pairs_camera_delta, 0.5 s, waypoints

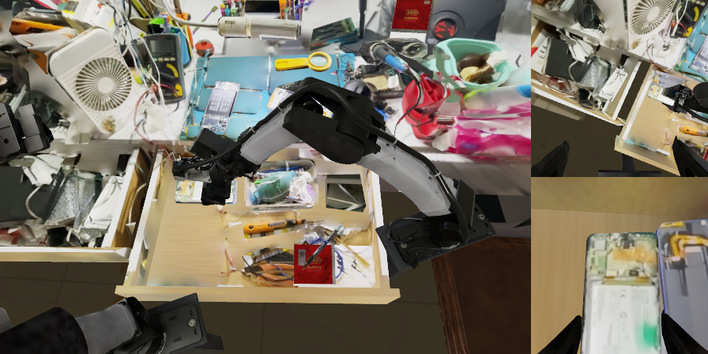R -155 34 918, -49 39 78, 2 -89 45, 69. L -369 -46 508, -11 -1 99, 94 -32 11, 92. Camera 714, -6 -46 -89

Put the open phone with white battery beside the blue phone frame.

R: position x=-3 y=-7 z=+3 rotation rx=+0.5 ry=+0.1 rz=+0.5 grip=-7 | L: position x=+0 y=+0 z=+0
